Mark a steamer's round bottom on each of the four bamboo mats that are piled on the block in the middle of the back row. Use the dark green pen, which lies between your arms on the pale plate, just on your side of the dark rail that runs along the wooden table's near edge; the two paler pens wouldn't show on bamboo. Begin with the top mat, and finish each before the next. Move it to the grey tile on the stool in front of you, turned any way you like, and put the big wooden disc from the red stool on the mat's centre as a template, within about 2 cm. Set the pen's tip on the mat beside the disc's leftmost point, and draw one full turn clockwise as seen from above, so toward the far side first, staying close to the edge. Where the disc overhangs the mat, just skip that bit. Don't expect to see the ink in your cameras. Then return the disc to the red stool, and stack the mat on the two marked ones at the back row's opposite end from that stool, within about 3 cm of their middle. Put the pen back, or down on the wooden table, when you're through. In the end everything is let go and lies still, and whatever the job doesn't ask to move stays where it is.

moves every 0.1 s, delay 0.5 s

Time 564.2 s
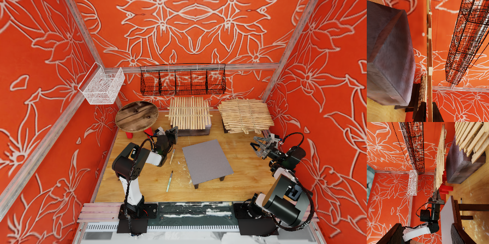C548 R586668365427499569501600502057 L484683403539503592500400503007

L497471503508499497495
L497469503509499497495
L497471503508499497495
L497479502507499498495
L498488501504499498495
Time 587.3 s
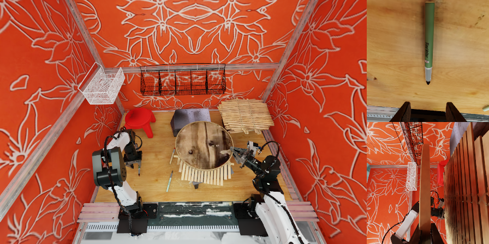C548 R554667353428500570500600500009 L423711346505596473598500520042

hold
R501503501500498500492 L499506506503500500500
R503504502500497500492 L499511510504500501500
R507508502500493500492 L498521511505500501500
R511512504500490500492 L498528512506500501500
R514515502501487500492 L498532510505501501500
R512517497502484500492 L498532510505501501500
R507516491503483499492 L498527509504501501500
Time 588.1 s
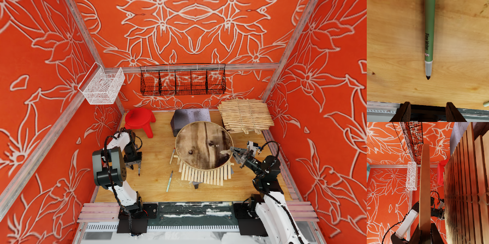C548 R554667353427500568500600500009 L423712345505596471598500520042

R502516488503484499492 L498522507503500500500
R498516487504488499492 L498513507503500500500
R497521489502491500492 L499508506
R498521491499495500492 L499503504
R500518493497498501492 L499502502502500500500
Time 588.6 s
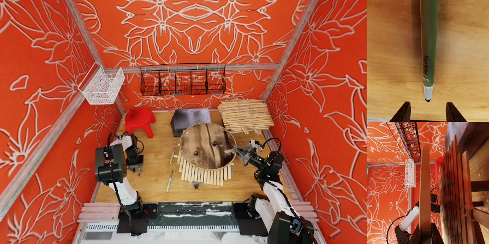C548 R562674358421501562498600496009 L423723344505595470598500519042

R501513495497500501492 L499502502502500500460
R501514497495500502492 L499502502502500500460
R501514498493501503492 L499502503502500500483
R502514499492501503492 L499502503502500500492
R502514499492502503492 L499502503502500500492
